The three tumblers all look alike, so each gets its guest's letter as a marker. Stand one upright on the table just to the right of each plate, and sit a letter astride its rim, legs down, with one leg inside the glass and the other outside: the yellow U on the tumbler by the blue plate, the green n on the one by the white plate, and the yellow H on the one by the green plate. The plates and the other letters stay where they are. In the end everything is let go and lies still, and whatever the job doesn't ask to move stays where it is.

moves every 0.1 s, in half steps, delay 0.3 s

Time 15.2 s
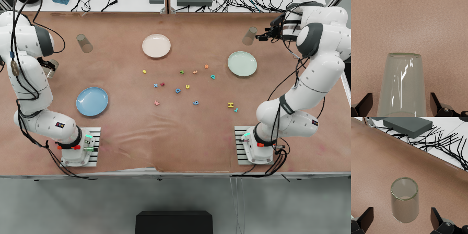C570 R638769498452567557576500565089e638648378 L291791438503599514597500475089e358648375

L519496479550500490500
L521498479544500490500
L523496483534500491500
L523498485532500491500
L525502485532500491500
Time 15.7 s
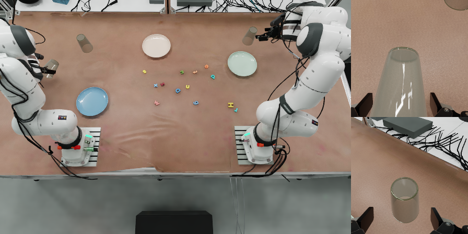C570 R638769498452567557576500565089e638648378 L291793437512587547597500475089e346645369

L525504485522498493500
L521508481512498496500
L521508485
L524506489
L524508489
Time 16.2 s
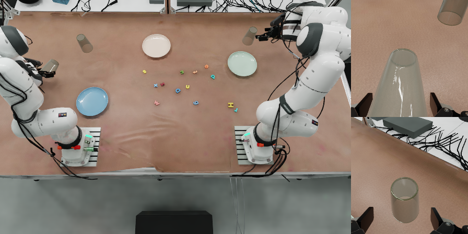C570 R638769498452567557576500565089e638648378 L291792436517575564597500474089e340645367

L523508487
L519506487
L513502486
L504498492
L498494496
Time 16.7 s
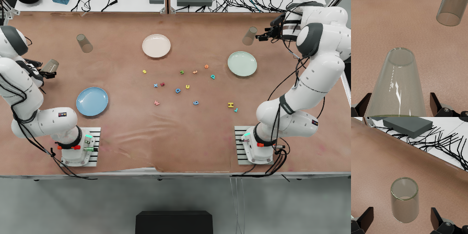C570 R638769498452567557576500565089e638648378 L293793436517574565597500475089e340645367

L498492498
L498490500
L500490502
L502492500
L502496500
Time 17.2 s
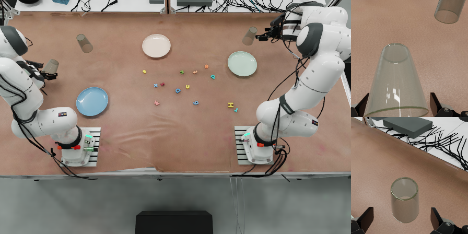C570 R638769498452567557576500565089e638648378 L294794434517574565597500475089e340645367

hold
hold
hold
hold
hold
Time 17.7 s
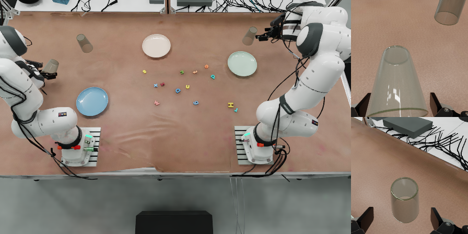C570 R638769498452567557576500565089e638648378 L294793434516574565597500475089e340644366

L500502500500500500469
L500502500500500500469
L500502500500500500470
L500502500500500500477
L500502500500500500477
L500502500500500500477
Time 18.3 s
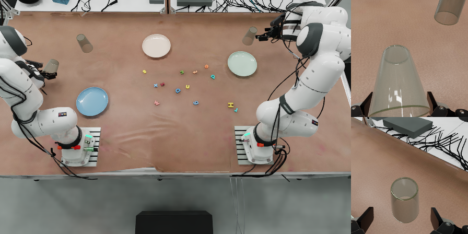C570 R638769498452567557576500565089e638648378 L294793434516574565597500475081e340644366

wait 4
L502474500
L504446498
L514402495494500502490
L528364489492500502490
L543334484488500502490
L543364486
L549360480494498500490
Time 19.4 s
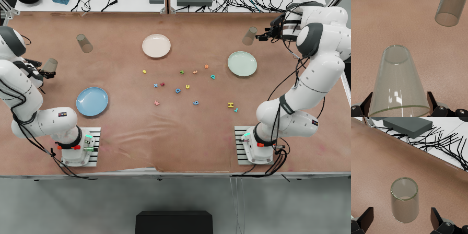C570 R638769498452567557576500565089e638648378 L293788434515576563597501475081e341641362

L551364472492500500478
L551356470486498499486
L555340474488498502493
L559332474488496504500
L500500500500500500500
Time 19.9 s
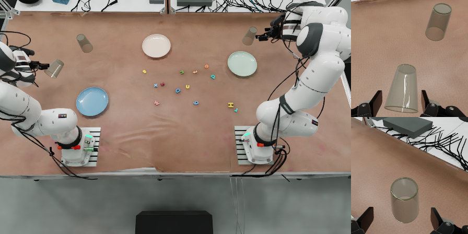C570 R638769498452567557576500565089e638648378 L299764432514581557597501475061e348630337

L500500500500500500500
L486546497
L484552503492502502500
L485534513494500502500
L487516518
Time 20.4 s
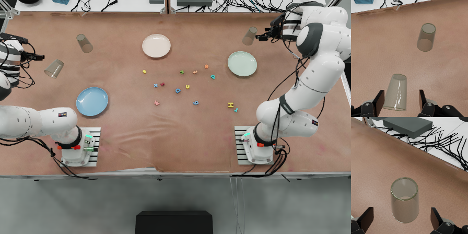C570 R638769498452567557576500565089e638648378 L306745430514582555597500475058e354628315

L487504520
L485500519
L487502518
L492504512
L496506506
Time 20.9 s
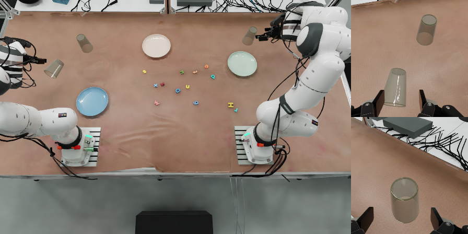C570 R638769498452567557576500565089e638648378 L305750429514583553597500474058e352628319

L498504502
hold
hold
L502496498
L502496498
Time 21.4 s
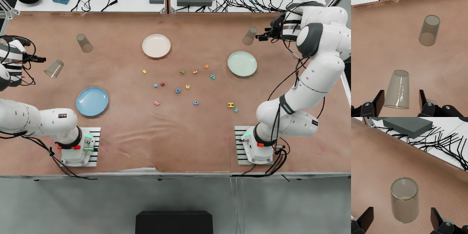C570 R638769498452567557576500565089e638648378 L303751431514584553597500474058e351628322

L496522502504502498512
L488546506506506498512
L480574509508510498531
L471594513506510498519
L471598519506512498518
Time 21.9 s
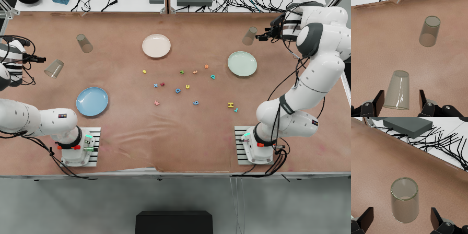C570 R638769498452567557576500565089e638648378 L303751432514583554597500474064e351628323

L477574519502510498505
L479564519502510498500
L485550519504508496500
L489542516506508494500
L490538510506506494500
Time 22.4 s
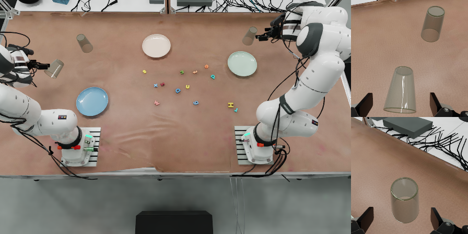C570 R638769498452567557576500565089e638648378 L299765432517580558595502470089e348630338

L490534508504506494500
L490528506504506494500
L492524504504504494500
L492522504504504494500
L494520504504504496500
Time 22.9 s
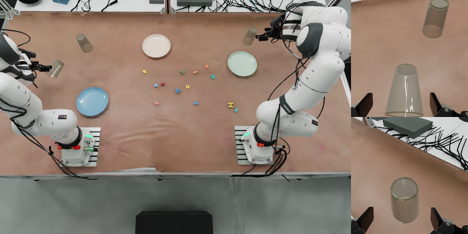C570 R638769498452567557576500565089e638648378 L297773435519579559594502467089e346634349

L496520504504504494500
L498516502504504494500
L500510500504502494500
L500506500504502496500
hold
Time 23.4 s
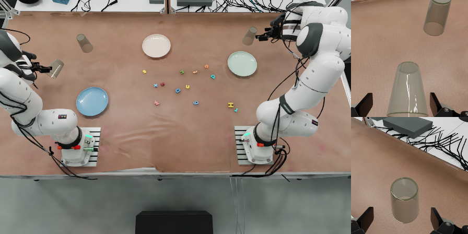C570 R638769498452567557576500565089e638648378 L296776435520578559594502465089e345636353

L504500500502502494500
L504500500502502494500
hold
hold
L502504498
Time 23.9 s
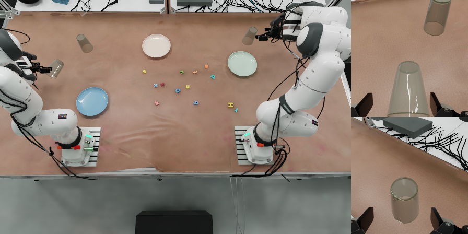C570 R638769498452567557576500565089e638648378 L296777436521577560594502465089e345636355

L504504500
L504502500
hold
hold
hold
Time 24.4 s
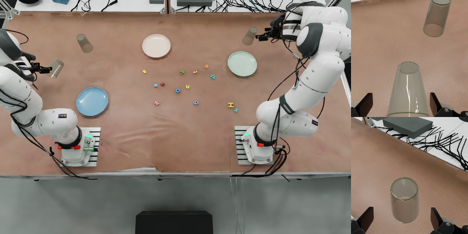C570 R638769498452567557576500565089e638648378 L296777436523576561594500465089e344637355

hold
hold
hold
hold
hold
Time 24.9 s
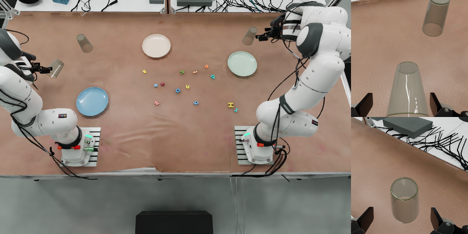C570 R638769498452567557576500565089e638648378 L296777436523576560593500464089e344637355

L504512502
L506526504502498500500
L508548508
L506564512
L502558512
L497558514
L495550516
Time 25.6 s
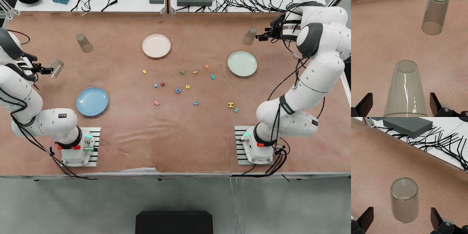C570 R638769498452567557576500565089e638648378 L297780435523576560593500464089e344638357

L495540514
L495536514
L494530512
L494526512
L494522510
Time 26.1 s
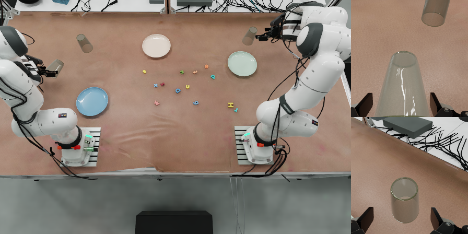C570 R638769498452567557576500565089e638648378 L298790436524577559593499464089e342643365

L496520510
L496520510
L496520510
L496514508
L496510508
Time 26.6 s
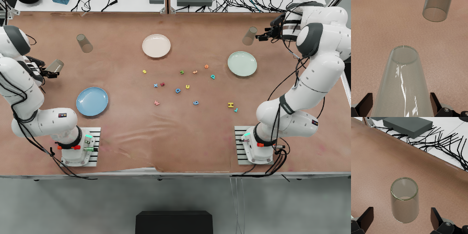C570 R638769498452567557576500565089e638648378 L298794437524577559593499464089e341646369

L494504508
L496502508506498502500
L496500508506498502500
L496500506506498502500
L496502504
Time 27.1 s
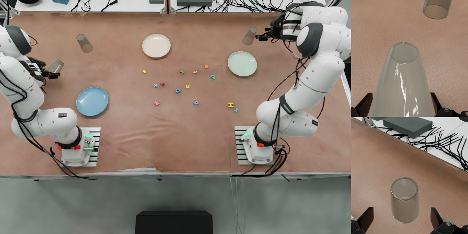C570 R638769498452567557576500565089e638648378 L298796437524577559593499464089e341647370

hold
hold
hold
hold
hold
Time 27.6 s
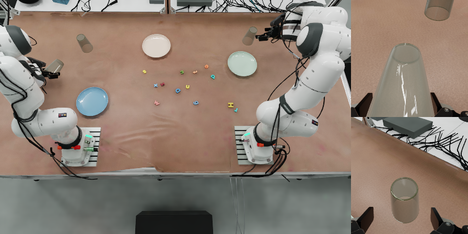C570 R638769498452567557576500565089e638648378 L297796438523576561593501464089e341647371

L500500500500500500469
L500500500500500500469
L502500500500500500470
L502500500500500500478
L500500500500500500478
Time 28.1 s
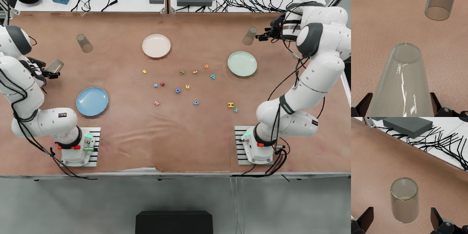C570 R638769498452567557576500565089e638648378 L297796438523576561593501464084e341647371

L500498500500500500478
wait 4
L506468496
L512436492498500500490
L533398481490500502490
L555366468482498505490
L582344453476498507490
L580374457482498505490
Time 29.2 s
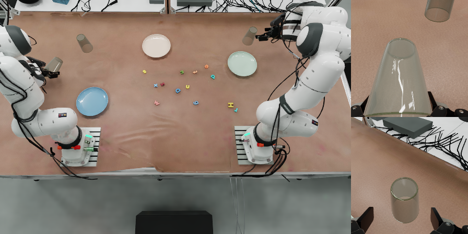C570 R638769498452567557576500565089e638648378 L297794439523576561593501464080e341646368

L590374448482498507490
L599392432476498509490
L613396422465496513490
L619406429467496513490e536466305
L621418433471496515490e545478324
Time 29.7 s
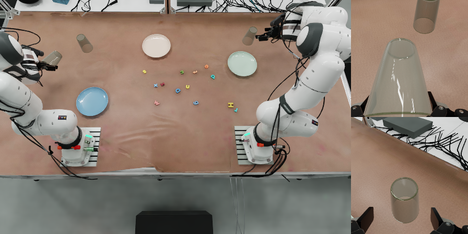C570 R638769498452567557576500565089e638648378 L306774435519585549593500464080e349633348

L613428432471496517490e554488346
L584446443479496515490
L576458443479496513490
L570470443477498513490
L576474439473498515490
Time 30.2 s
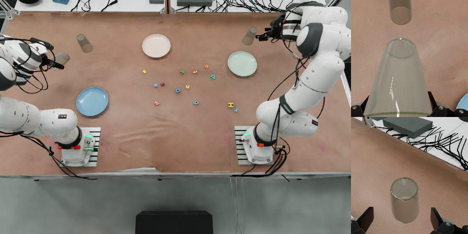C570 R638769498452567557576500565089e638648378 L325762426514595530593498464080e354628325

L562476452479498513490
L562478452479498515490
L562480448477496515490
L570482443471496517490
L554482454479496515490
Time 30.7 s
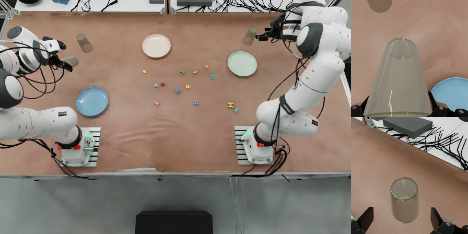C570 R638769498452567557576500565089e638648378 L340759418508599514593497464080e362628315

L556480460479498517490
L558482462477498517490
L570484457473498519490
L557484470479500517490
L561486470477500517490
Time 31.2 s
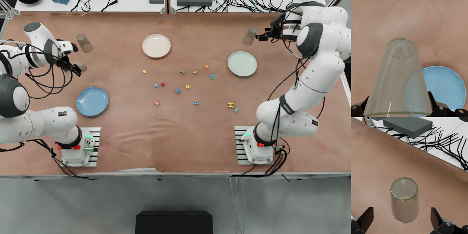C570 R638769498452567557576500565089e638648378 L353758409503600498594496465080e366628311

L563492468475500517490
L571498465471498519490
L559500476477500517490
L563506478475500517490
L565510477473500517490
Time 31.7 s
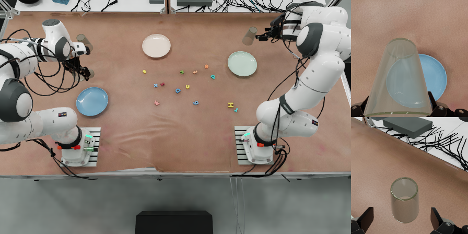C570 R638769498452567557576500565089e638648378 L366757401497598482594497466080e368629312

L571512471469500519490
L553510482477500515490
L555516482477500517490
L557520480475500517490
L557522478475500517490
